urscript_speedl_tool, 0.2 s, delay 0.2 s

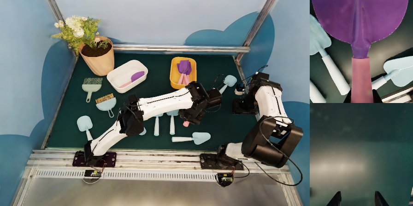R 429 702 400, 6 99 14, 100 -6 -3, 43. L 178 709 363, 6 99 15, 86 2 -51, 22. Camera 820, 1 84 54, 100 -2 0

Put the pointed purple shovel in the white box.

speedl(in_tool([0.000, 0.000, 0.000, 0.00, 0.00, 0.00]), a=5) # right
rq_move(130) # right
speedl(in_tool([0.026, -0.199, -0.004, -0.08, 0.05, 0.37]), a=5) # left
rq_move(231) # left
